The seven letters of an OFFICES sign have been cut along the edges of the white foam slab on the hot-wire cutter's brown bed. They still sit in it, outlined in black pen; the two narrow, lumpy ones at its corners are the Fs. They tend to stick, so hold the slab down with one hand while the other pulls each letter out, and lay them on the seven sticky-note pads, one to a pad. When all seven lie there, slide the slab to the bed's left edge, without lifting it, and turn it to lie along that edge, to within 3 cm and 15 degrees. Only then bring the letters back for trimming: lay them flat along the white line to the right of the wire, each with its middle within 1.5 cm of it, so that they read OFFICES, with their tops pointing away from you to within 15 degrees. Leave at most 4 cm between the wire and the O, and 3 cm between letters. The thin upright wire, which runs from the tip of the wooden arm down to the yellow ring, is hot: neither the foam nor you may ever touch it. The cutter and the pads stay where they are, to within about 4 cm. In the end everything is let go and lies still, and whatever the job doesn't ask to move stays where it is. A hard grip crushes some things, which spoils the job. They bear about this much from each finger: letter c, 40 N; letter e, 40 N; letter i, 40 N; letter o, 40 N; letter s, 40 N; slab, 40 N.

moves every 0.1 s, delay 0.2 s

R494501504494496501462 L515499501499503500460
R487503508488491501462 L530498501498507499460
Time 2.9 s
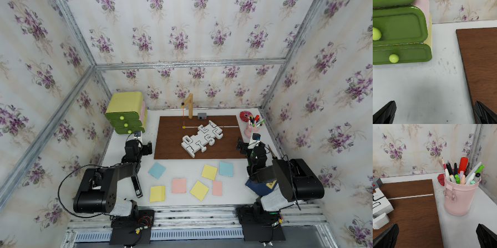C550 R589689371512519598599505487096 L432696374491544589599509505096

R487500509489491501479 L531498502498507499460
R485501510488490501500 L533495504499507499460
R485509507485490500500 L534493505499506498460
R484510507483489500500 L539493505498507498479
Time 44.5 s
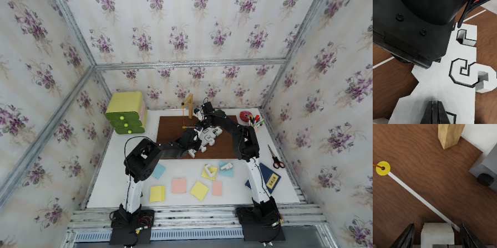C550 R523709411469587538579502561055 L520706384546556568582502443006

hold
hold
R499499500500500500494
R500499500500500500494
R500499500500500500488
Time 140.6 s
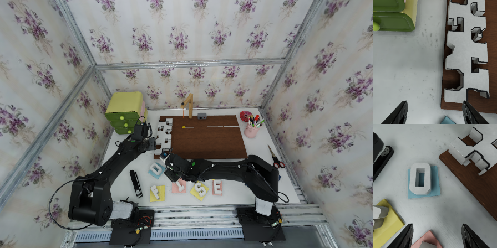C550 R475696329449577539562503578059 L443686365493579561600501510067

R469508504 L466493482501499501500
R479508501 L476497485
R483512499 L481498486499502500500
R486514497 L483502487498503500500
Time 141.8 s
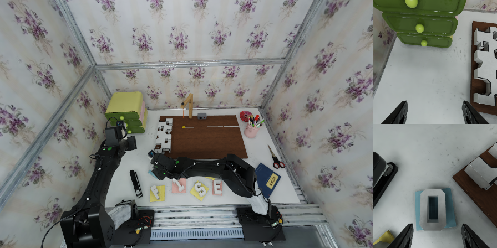C550 R461701333449577538563502578059 L421672360484569571598504518067

R497504495 L497505492498502498500
R498504496 L498505493498502498500
R500502498 L500507494497503498500
L502509494497503498500
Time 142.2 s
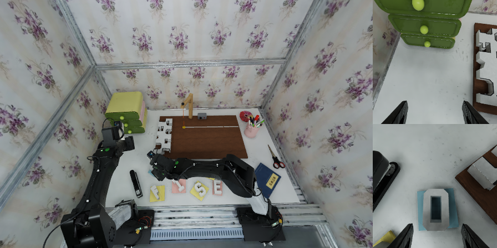C550 R460701332449577538562502579059 L418671359483568572598504519067

L503508495497503498500
L503508495497503498500
L503508495497503498500
L502508495497502499500
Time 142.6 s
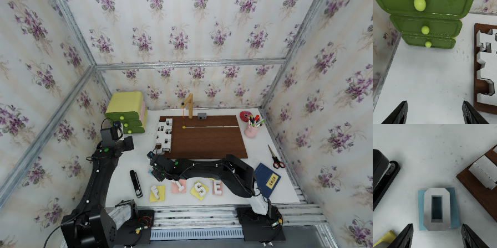C550 R460702332449577538562503578059 L418671359484568572598503519067

L502507496
L502506497
L501504498
L500502499
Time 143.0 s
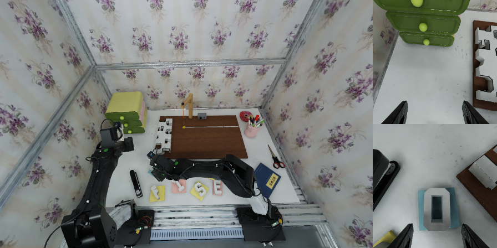C550 R460702332449577538562503578059 L418672358486569571599503517067

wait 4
R497507503
R494513505
R492516506
R493518506
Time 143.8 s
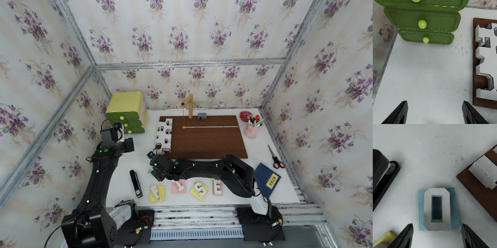C550 R460702332449577538562503578059 L419673358486570570599503517067

R494514506
R494509505
R495506505
R497510504
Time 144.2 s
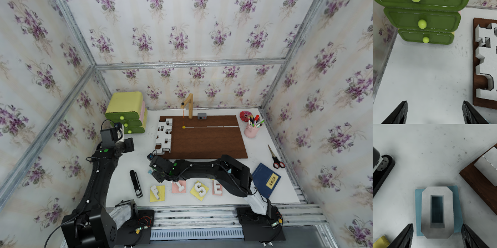C550 R459707332450578537562502578059 L419673358486570570599503517067

R498513503
R499516502
R500517502
R501515502
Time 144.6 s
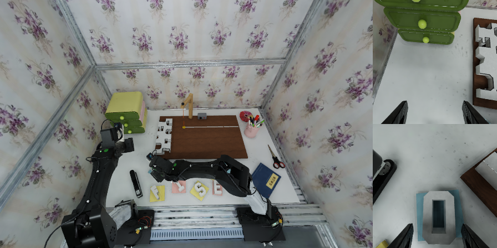C550 R457707333449577538562503578059 L419673358486570570599503517067

R501513502
R501511502
R502510502
R502511502
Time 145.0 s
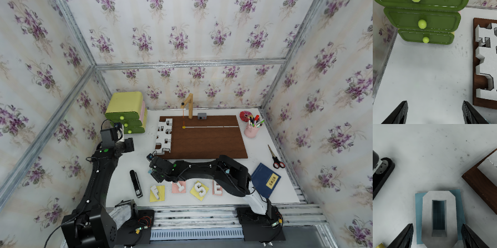C550 R457709333449577538562503578059 L419673358486570570599503517067

R502511502
R502509501
R501505500
hold
